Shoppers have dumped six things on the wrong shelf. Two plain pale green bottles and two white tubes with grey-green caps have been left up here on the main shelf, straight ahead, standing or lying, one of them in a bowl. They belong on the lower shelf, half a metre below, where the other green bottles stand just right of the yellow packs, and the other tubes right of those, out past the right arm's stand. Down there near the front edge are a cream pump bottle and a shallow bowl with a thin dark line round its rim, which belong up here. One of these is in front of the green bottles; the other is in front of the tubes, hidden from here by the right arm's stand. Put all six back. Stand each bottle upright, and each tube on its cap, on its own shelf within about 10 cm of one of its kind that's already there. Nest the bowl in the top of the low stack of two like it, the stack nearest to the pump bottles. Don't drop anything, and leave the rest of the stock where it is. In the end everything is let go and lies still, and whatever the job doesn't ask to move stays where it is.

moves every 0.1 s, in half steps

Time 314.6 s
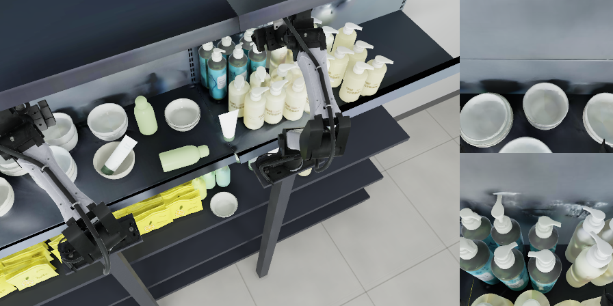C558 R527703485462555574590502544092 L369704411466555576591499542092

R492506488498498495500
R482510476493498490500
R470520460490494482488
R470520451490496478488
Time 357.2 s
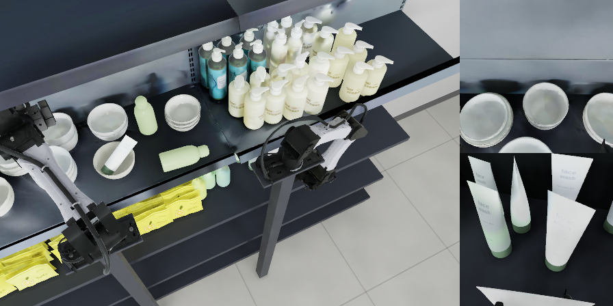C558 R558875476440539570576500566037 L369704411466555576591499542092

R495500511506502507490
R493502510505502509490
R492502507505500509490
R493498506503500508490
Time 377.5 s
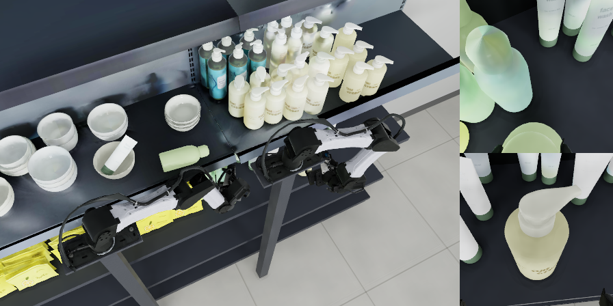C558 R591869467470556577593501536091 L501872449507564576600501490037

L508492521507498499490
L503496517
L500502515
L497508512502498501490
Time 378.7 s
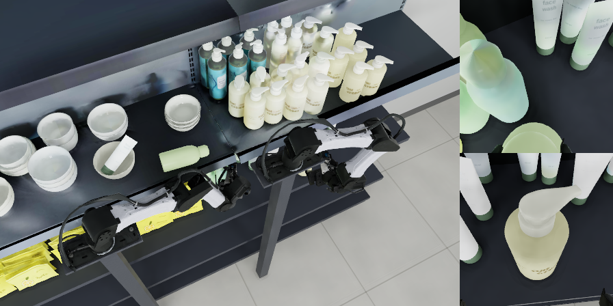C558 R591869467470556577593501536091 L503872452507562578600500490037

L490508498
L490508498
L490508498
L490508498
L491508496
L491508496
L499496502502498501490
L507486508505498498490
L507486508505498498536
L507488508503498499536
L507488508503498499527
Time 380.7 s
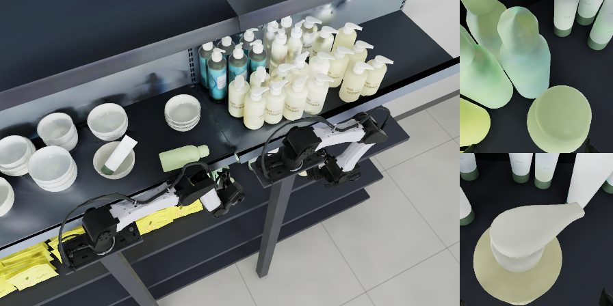C558 R591875479471556577592493539091 L495870443504566575599505491071

R460538534493506519500 L544400465509500489500
R471526520494506517500 L542418484509498489500
R474522513494506513500 L535432485509498489509
R479520508496504509500 L532440484509498491509
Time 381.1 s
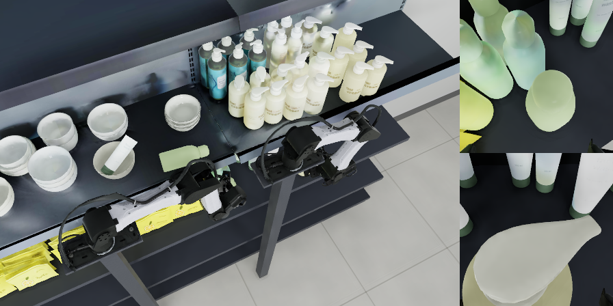C558 R589878483471556578593497537091 L495866437504565576599505491077

R476522509494502508500 L533442480509498491505
R475522506495502506500 L540440485509498491500
R478520505495502506500 L543436493509498489500
R478520501495500506500 L543436498510498487500
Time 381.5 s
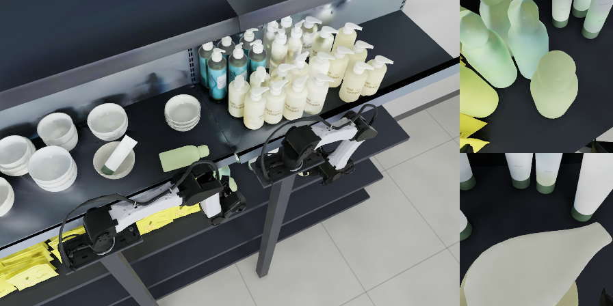C558 R588879484471556578593498537091 L494865432503566575599506491080

R479518502496500505500 L541438497509498489500
R479518502 L540442494509500489500
R479518503 L540442494509500489500
R479516502498500505500 L542444499509500489500
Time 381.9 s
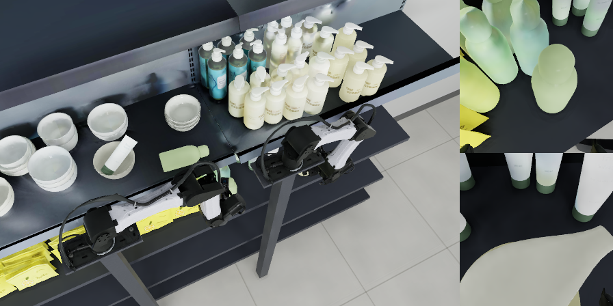C558 R588880485471556578593498537091 L493864430503566575599505491080

R481516498 L543444507509498489500
R482514496 L543444511509500489500
R482512496 L543444511509500489500
R480512495 L543444511509500491500
R482512496 L543444511509500491500
R480512495 L543444511509500491500
R482512496 L543444511509500491500
R480512495 L542446510509500491500
R480512495 L542446510509500491500
R480512495 L542446510509500491500
R480512495 L542446510509500491500
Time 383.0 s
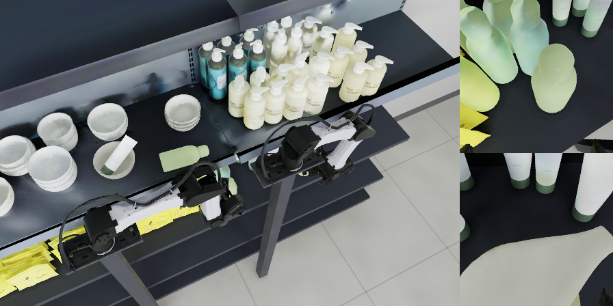C558 R588880486471556578593499536091 L494864430503565576599505491080

R480512495 L542446510507500490500
R484510497 L540452509507500490500
R491506500 L527466508505500494500
L512482503
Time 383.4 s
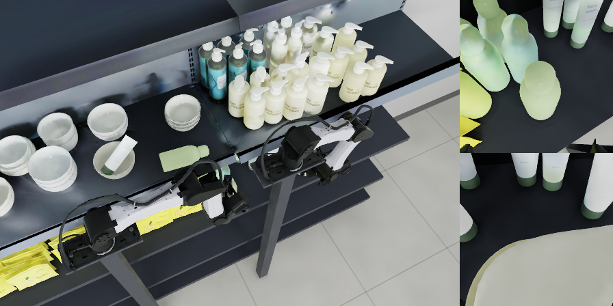C558 R585882485469556577593501536091 L498859431506563577600502491080

L508486502
L511486501
L509486500
L511486501
L511486501
L511486501
L511486501
L511486501
L510486502
L507488503
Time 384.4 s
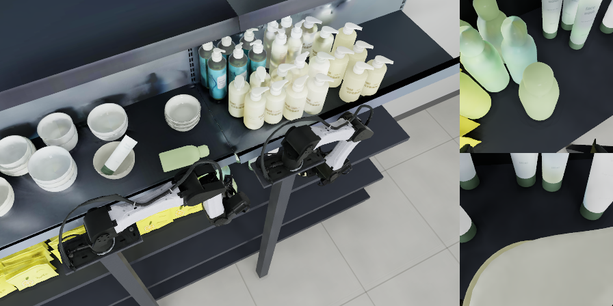C558 R585882485469556577593501537091 L498858431506563578600502491080

L505492502
L502496501
hold
hold
R500500500498500499460
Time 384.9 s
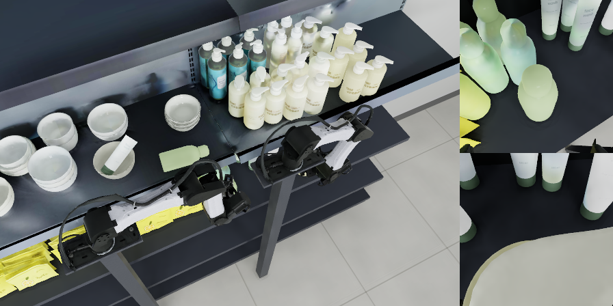C558 R585882485469556577593501537080 L499858431506563578600502491080

R500500500498500499460
R500500500500500500460
R500500500500500500460 L504496502
R500500500498500499460
